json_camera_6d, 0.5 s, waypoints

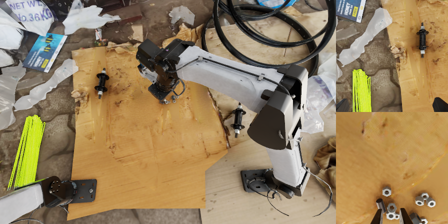R -27 -75 561, -16 23 96, 66 -70 28, 21. L -413 -84 285, -5 -16 99, 100 -5 4, 95. Camera 547, 1 -35 -94
{"right": {"position": [-0.027, -0.075, 0.561], "rotation": [-0.734, -0.678, 0.042, 0.661, -0.698, 0.276], "gripper": 0.021}, "left": {"position": [-0.413, -0.084, 0.285], "rotation": [-0.040, -0.986, -0.160, 0.998, -0.047, 0.040], "gripper": 0.095}}

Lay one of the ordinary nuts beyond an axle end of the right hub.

{"right": {"position": [-0.043, -0.080, 0.566], "rotation": [-0.721, -0.693, 0.004, 0.666, -0.692, 0.280], "gripper": 0.021}, "left": {"position": [-0.413, -0.084, 0.285], "rotation": [-0.040, -0.986, -0.160, 0.998, -0.047, 0.040], "gripper": 0.095}}
